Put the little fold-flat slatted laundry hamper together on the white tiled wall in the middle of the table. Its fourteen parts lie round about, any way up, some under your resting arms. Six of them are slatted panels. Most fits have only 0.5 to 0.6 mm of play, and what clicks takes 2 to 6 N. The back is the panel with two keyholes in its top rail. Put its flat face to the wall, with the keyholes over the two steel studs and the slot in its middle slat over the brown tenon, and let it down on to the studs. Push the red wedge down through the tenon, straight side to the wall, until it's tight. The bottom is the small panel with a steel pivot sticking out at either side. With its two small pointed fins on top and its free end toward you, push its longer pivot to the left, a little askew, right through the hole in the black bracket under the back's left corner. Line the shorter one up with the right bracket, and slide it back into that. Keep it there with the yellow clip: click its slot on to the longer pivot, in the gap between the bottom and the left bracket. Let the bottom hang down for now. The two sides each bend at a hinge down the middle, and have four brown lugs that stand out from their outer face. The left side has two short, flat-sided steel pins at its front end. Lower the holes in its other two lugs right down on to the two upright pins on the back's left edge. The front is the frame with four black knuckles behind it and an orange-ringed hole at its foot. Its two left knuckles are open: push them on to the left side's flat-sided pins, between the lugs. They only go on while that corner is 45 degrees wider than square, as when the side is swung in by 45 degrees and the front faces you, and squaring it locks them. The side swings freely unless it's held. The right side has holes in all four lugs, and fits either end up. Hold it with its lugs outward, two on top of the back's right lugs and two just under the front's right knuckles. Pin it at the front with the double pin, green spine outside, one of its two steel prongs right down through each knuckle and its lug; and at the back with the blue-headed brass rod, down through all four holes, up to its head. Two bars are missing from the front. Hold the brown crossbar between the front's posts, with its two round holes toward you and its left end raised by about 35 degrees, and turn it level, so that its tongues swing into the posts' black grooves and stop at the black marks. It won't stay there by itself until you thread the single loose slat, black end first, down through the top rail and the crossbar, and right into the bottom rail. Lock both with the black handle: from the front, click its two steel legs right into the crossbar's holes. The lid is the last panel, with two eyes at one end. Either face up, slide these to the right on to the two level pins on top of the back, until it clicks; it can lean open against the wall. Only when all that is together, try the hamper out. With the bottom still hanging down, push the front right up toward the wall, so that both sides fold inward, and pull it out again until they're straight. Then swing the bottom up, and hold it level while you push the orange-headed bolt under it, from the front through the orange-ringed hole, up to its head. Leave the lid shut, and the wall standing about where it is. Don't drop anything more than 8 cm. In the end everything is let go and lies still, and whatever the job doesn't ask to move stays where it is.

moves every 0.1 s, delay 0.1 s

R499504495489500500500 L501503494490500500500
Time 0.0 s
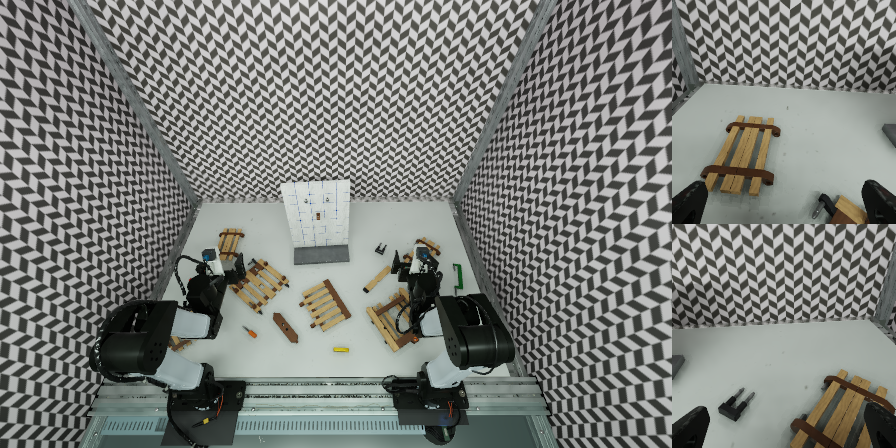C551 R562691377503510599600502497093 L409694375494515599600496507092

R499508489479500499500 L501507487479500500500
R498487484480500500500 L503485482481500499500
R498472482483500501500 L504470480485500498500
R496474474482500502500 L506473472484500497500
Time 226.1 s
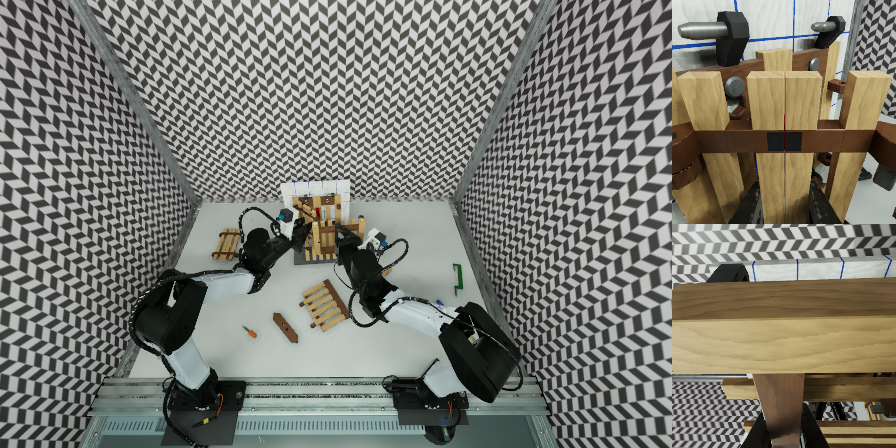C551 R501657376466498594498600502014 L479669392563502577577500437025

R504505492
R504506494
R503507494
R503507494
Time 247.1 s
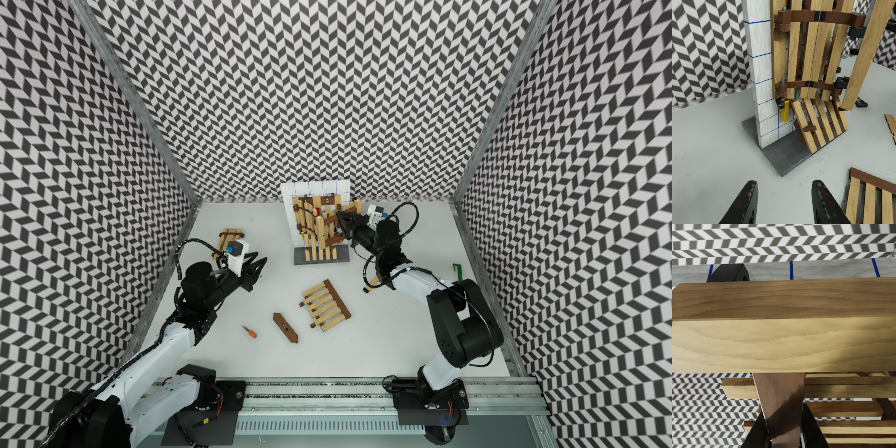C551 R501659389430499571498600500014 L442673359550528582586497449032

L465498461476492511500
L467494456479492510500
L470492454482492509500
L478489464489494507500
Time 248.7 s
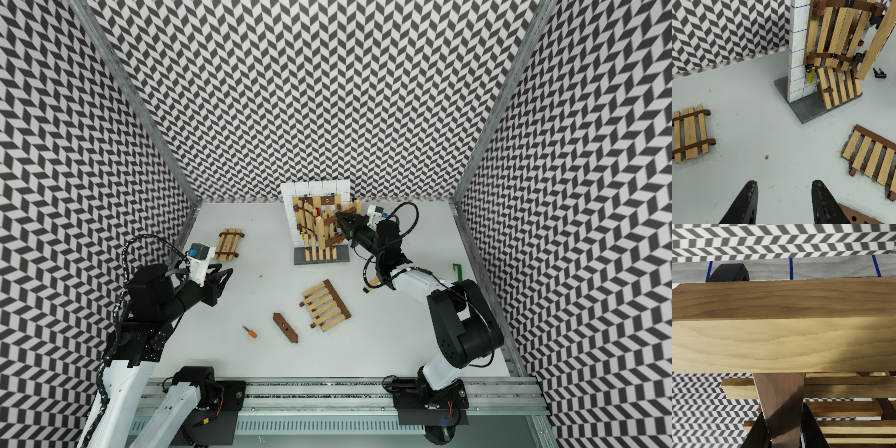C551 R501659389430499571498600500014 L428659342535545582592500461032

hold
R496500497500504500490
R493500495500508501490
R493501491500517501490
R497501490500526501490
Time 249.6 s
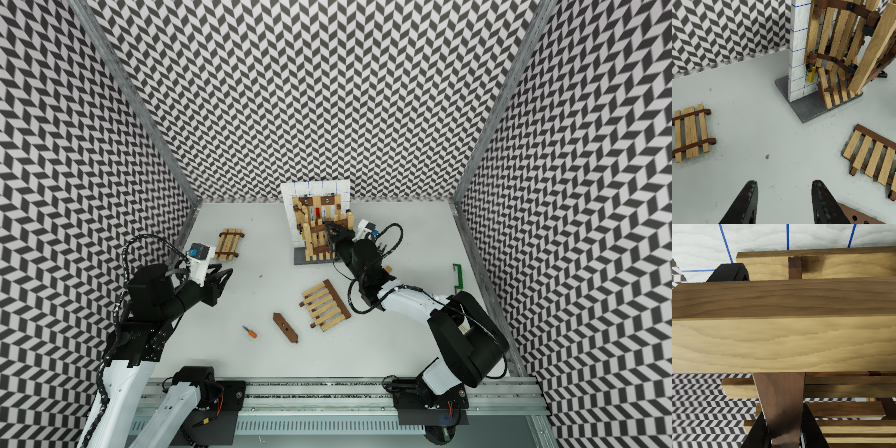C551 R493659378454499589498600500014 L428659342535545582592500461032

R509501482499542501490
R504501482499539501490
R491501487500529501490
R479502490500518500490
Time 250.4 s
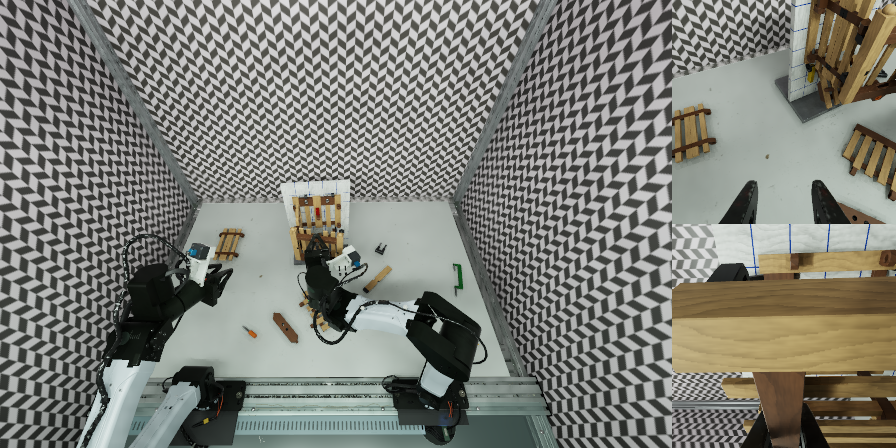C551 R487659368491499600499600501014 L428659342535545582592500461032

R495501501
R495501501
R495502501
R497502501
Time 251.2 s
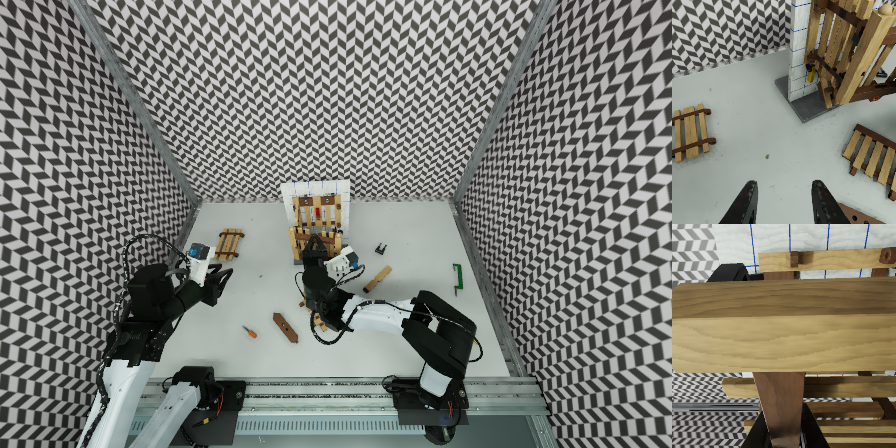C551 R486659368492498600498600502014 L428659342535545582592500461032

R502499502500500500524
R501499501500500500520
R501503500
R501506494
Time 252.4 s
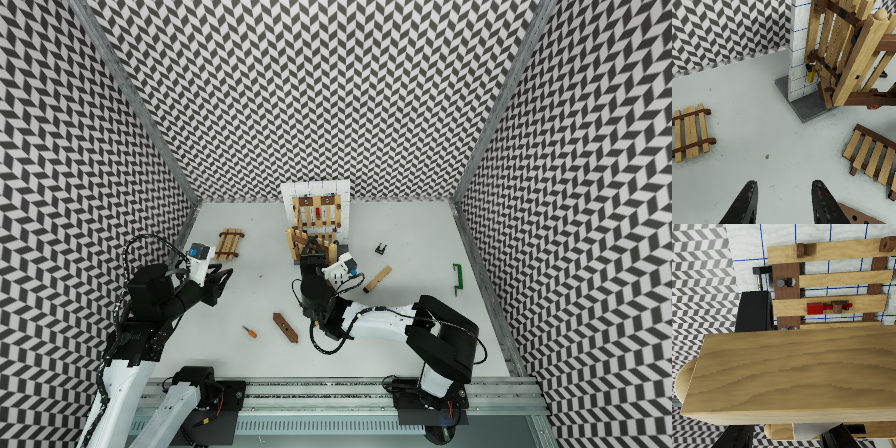C551 R485657362492497600495600503037 L428659342535545582592500461032

R508508488499500497500
R507507488499500497500
R507507491499500497500
R507507494498500496500
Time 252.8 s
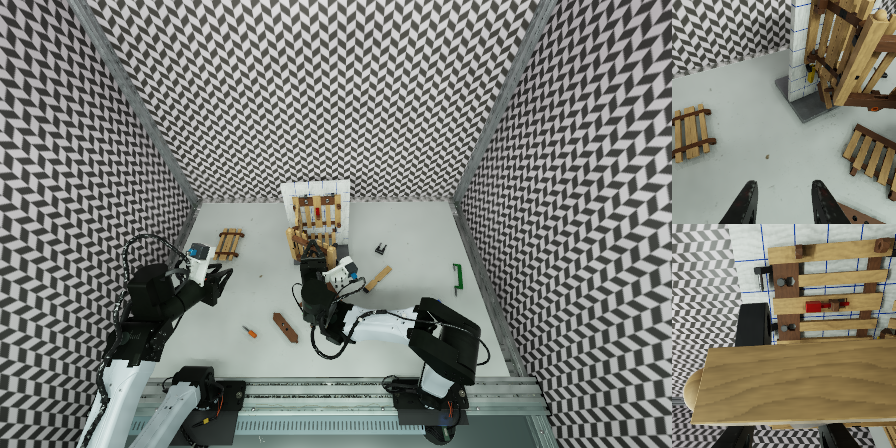C551 R485657359492496600495600504037 L428659342535545582592500461032

R507507496498500496500
R507507497498500496500
R506507497498500496500
R506507497498499496500
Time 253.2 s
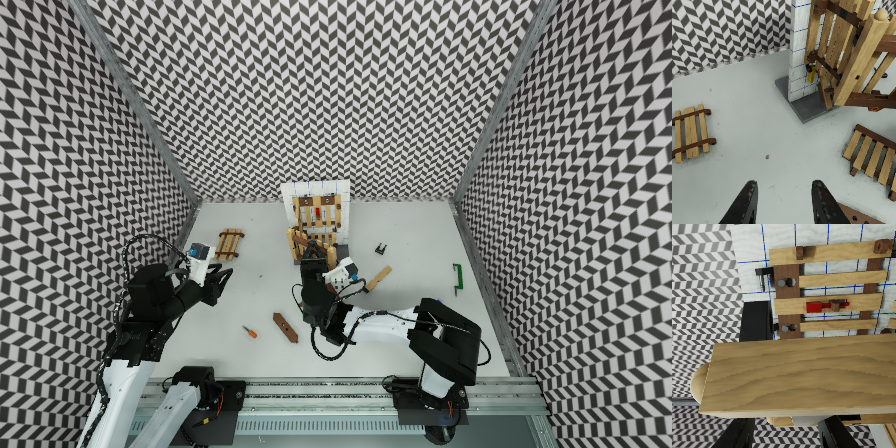C551 R486657359492496600495600504037 L428659342535545582592500461032

R505507497498499496500
R502506499498499497500
R499506500
R498505500
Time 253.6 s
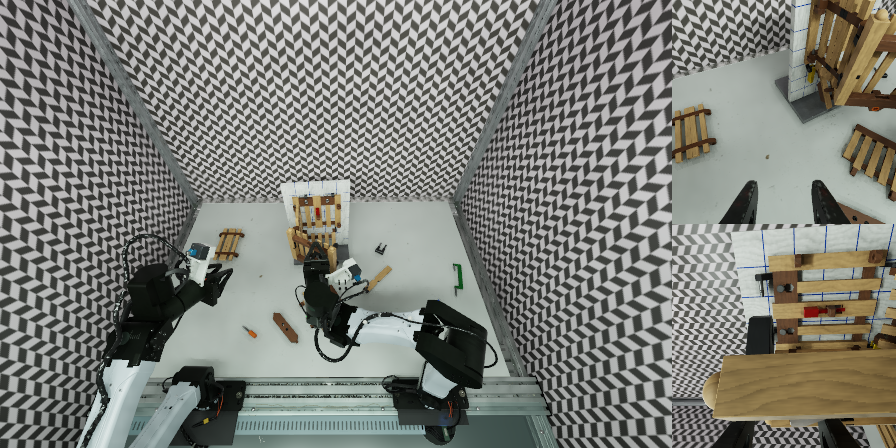C551 R487658359492498600498600502037 L428659342535545582592500461032

R499503500
R499502500
hold
hold
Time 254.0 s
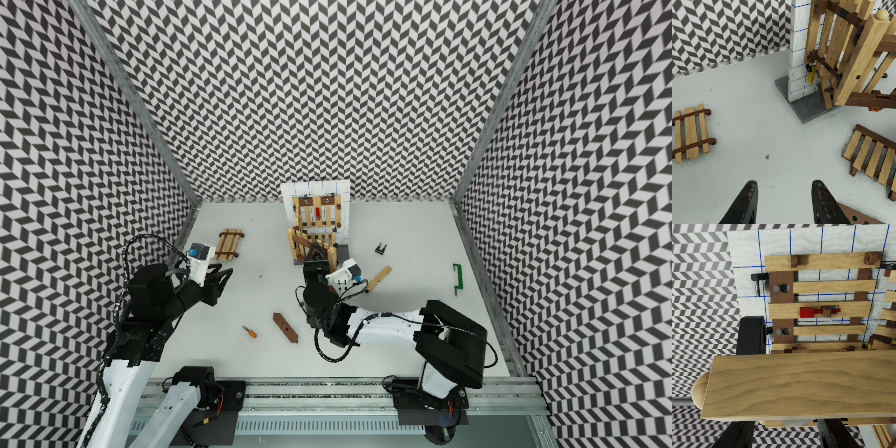C551 R487658358492498600498600502037 L428659342535545582592500461032

hold
R495493495500494483500
R491485489499487466500
R501465484502482450500
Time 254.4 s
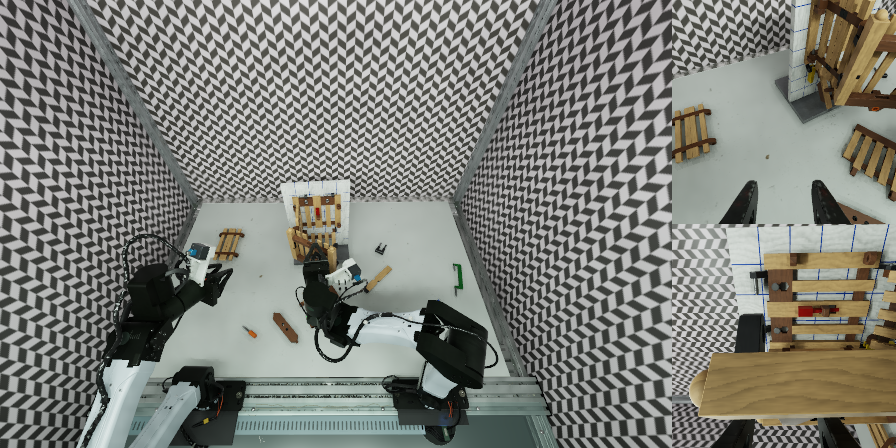C551 R486658358489501599509600501037 L428659342535545582592500461032

R511448482505479442500
R525444487509479438500
R537436491513480439500
R545459499513484436500
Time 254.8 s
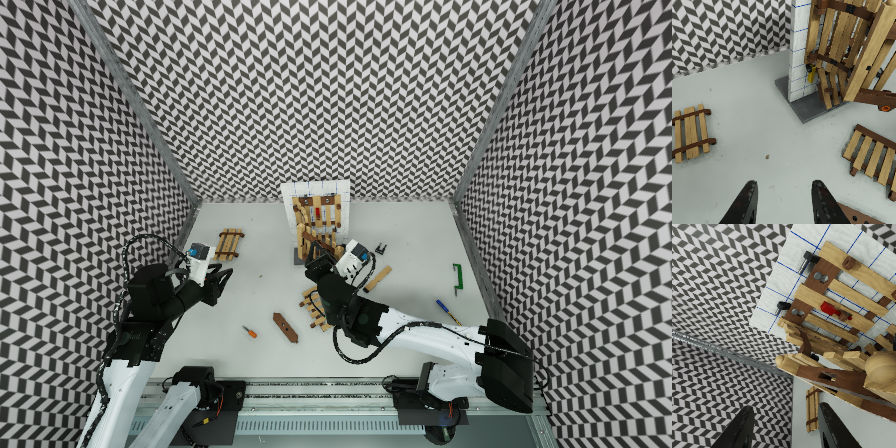C551 R494639353471505595556582513038 L428659342535545582592500461032

R543486502510486431500
R541511506505486429500
R543518508503487430500
R549524510500486432500
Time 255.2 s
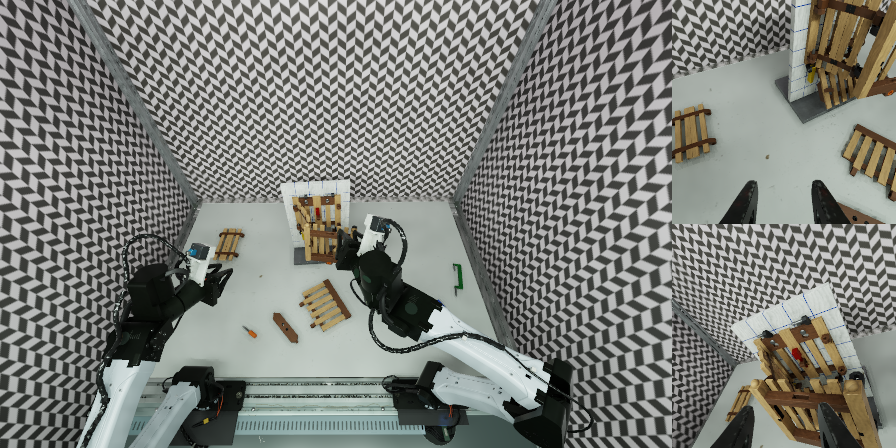C551 R512637356469518593592532524038 L428659342535545582592500461032

R552527510498485434500
R556533510493484439500
R558538510489483443500
R560541507485483451500
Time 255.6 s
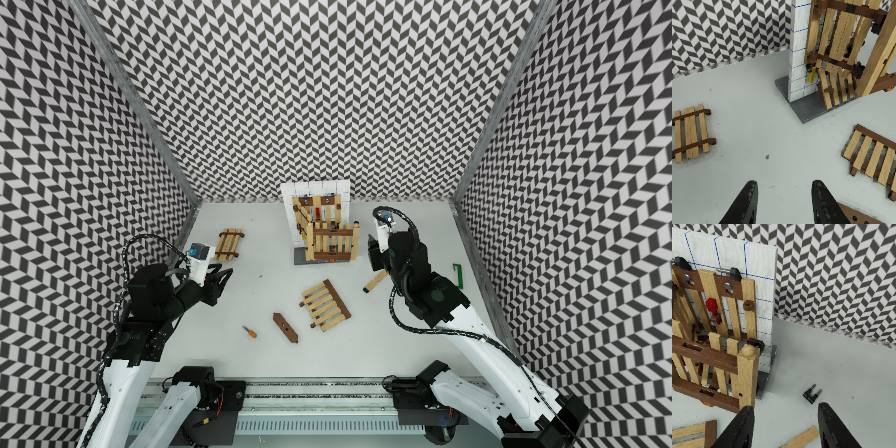C551 R533648361481542589592477531038 L428659342535545582592500461032

R559542506483484457500
R557545502480483465500
R557545499479483472500
R557544493479484480500
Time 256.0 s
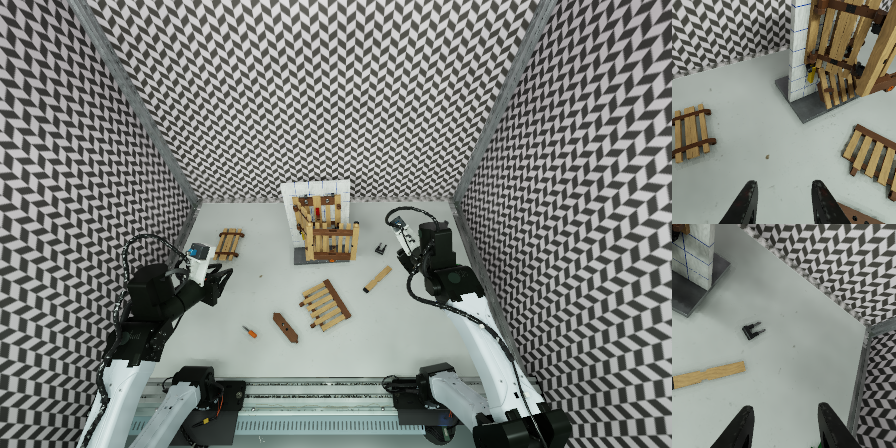C551 R557665363496566575576454545038 L428659342535545582592500461032

R556543489480484485500
R551544482481484493500
R549548477480485498500
R544551468482487506500
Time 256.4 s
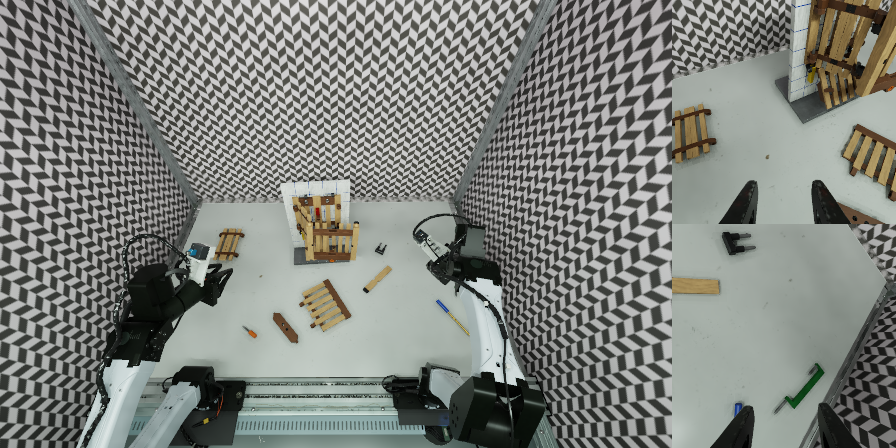C551 R579679358500582557569458559038 L428659342535545582592500461032

R539554462484488513500
R531553456489494520500
R524551456494498525500
R510549460498504526500
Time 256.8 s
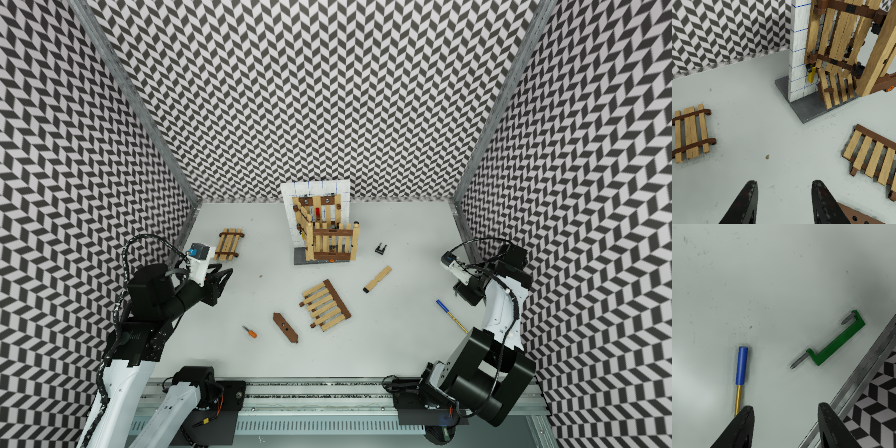C551 R596698343488590543575480563038 L428659342535545582592500461032

R500546466499508526500
R488536482501506519500
R484527498502502513500
R488513506504500507500
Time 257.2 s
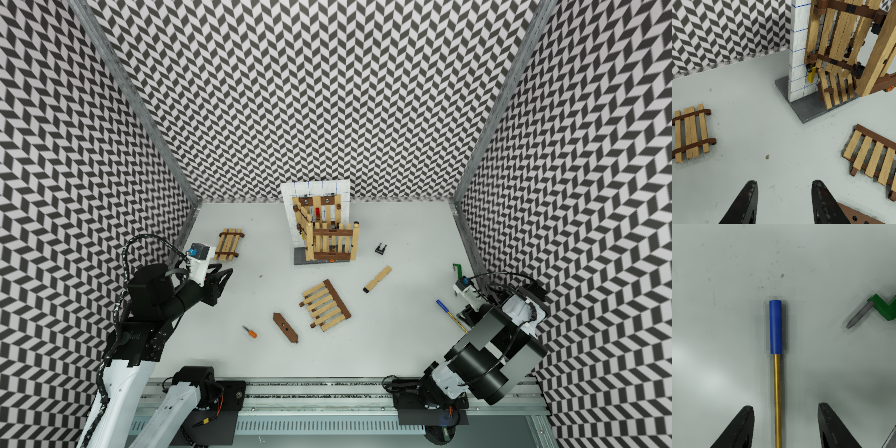C551 R596712333474588540583499556038 L428659342535545582592500461032

R493504508504500505500
R496499506503500504500
R495499505502500504500
R495499504502500505500
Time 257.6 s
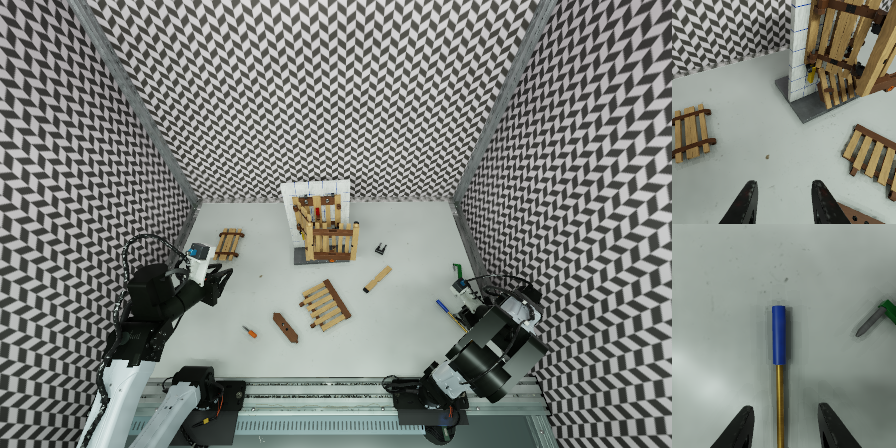C551 R595713334474587542583498556038 L428659342535545582592500461032

R495499503502500505500
R496499502501500504500
R497499501
R498499500
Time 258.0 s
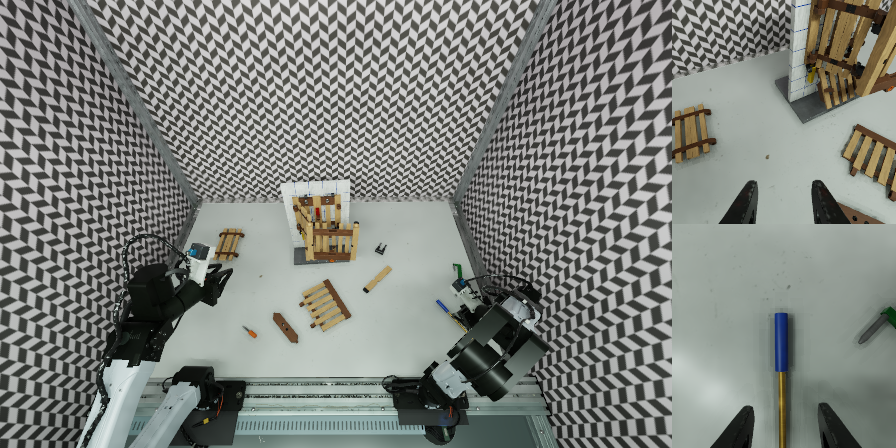C551 R594713335471585543583500556038 L428659342535545582592500461032

hold
hold
hold
hold
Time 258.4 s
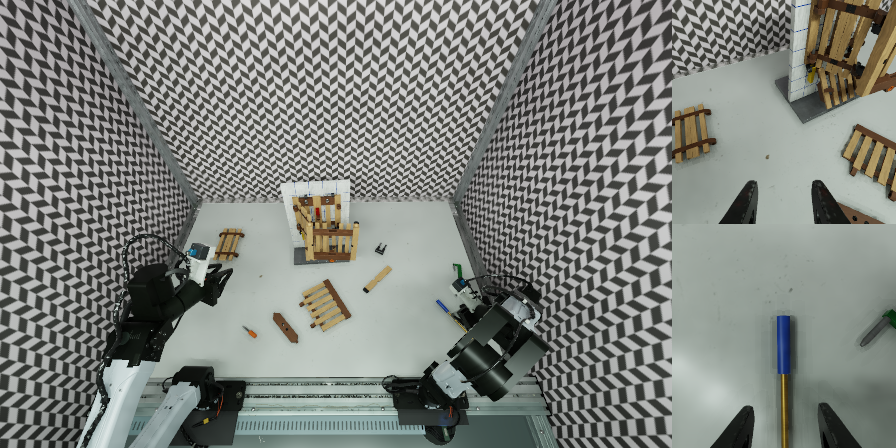C551 R594713335470585543583501556038 L428659342535545582592500461032

hold
hold
R498508505500500500507
R495515510500500500507
R493519512
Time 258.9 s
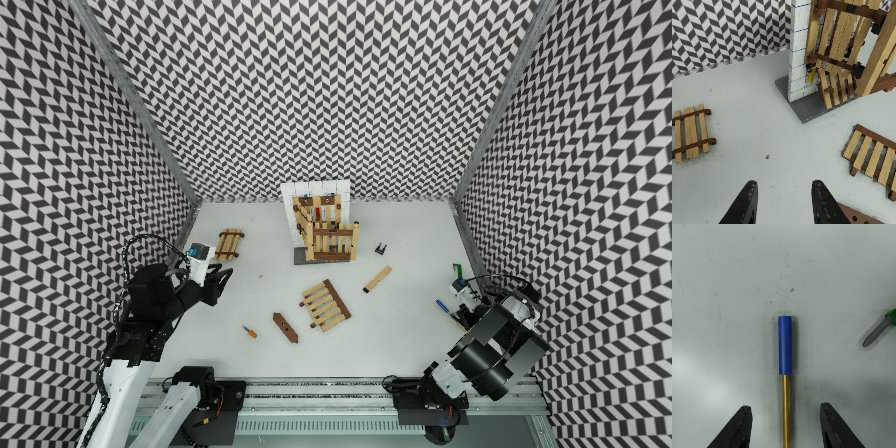C551 R593715336469585543583501556044 L428659342535545582592500461032

R495515508
R498513507
R500512507502501498500
R497513507
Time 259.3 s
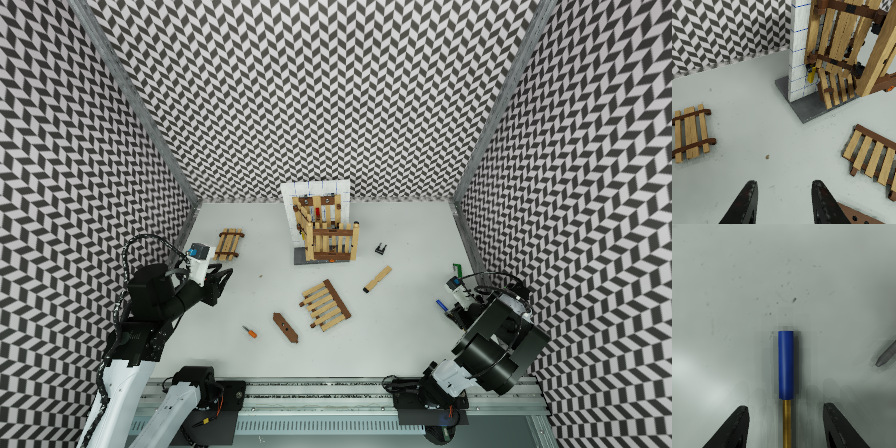C551 R591719338469585543583502556044 L428659342535545582592500461032

R497512505
R498510505
R499510505
R498511505
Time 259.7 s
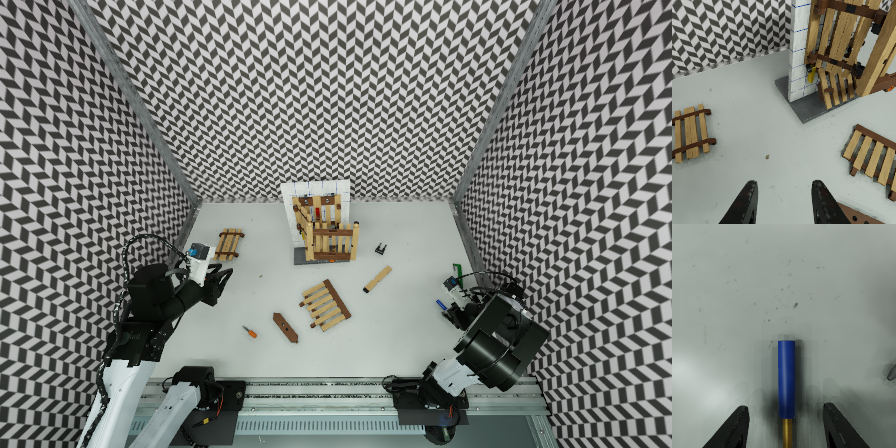C551 R590721339469585543583502556044 L428659342535545582592500461032

R497511504
R498508503
R499506501
R500504500
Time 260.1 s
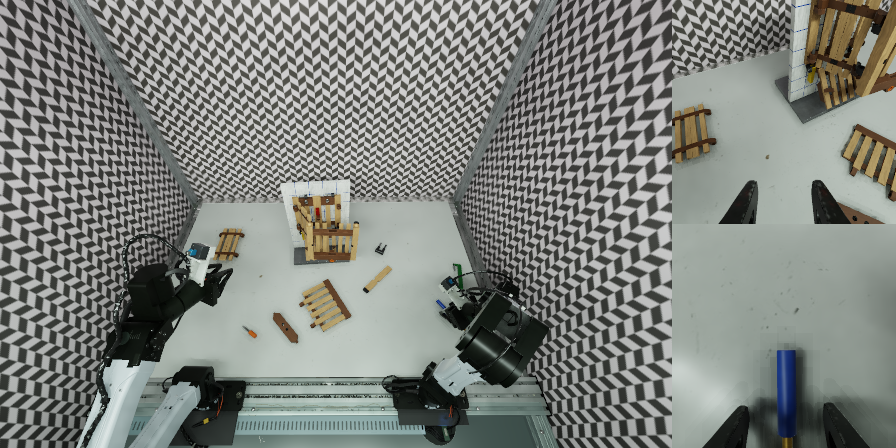C551 R590723341469585543583502556044 L428659342535545582592500461032

R499504500
R499504499
R499504499
R499503499
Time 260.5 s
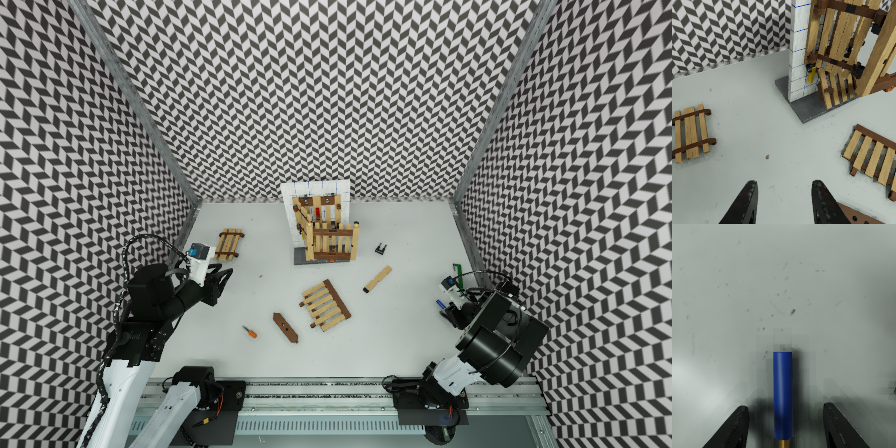C551 R590723341469585544583502556044 L428659342535545582592500461032

R499503499
R500503498
R500503498
R500503497
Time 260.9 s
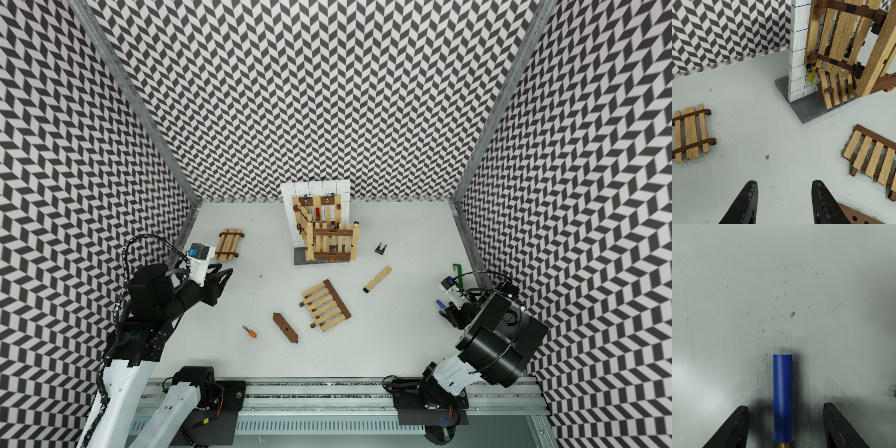C551 R590723341469584544583501556044 L428659342535545582592500461032

R500503497
R500503497
R500503497499500499460
R500503497499500499460
R502501498499500498477
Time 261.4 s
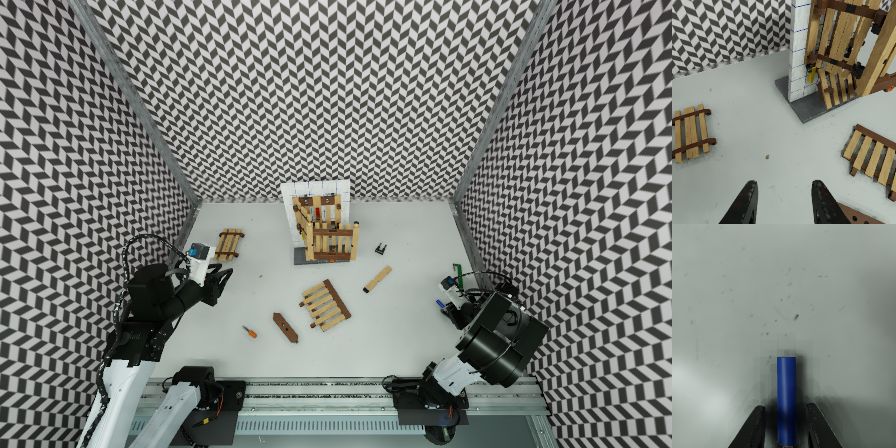C551 R589723341467583545583502556011 L428659342535545582592500461032

R504501498498500497490
R504501498498500497490
R504501498498500497490
R504501498498500497490
R504501498498500497490
R504501498
R503501498
R503500498
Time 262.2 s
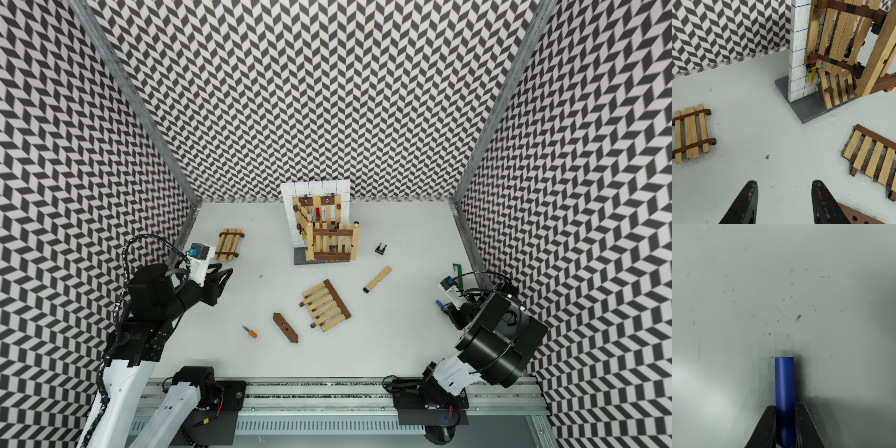C551 R589723341468584544583502556011 L428659342535545582592500461032

R503501498
R503500498
R503500499
R503500499
R503500499
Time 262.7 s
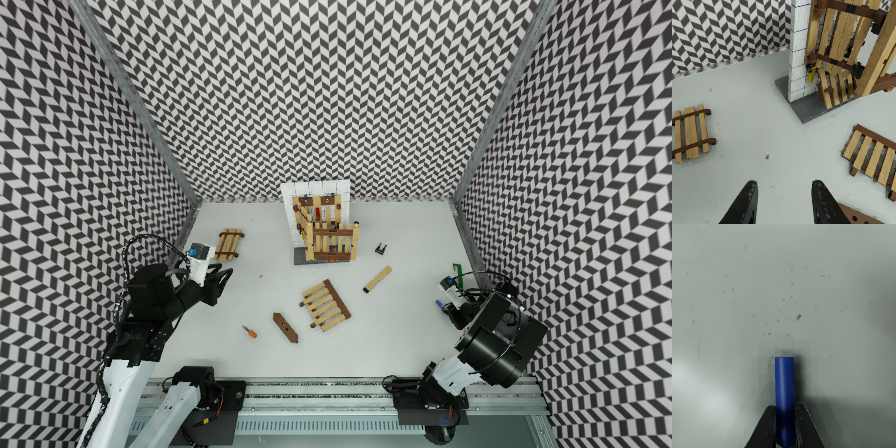C551 R589723341468584544583502556011 L428659342535545582592500461032

R503500500
R502500500
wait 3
R496489495498500503490
R490478489495501506490
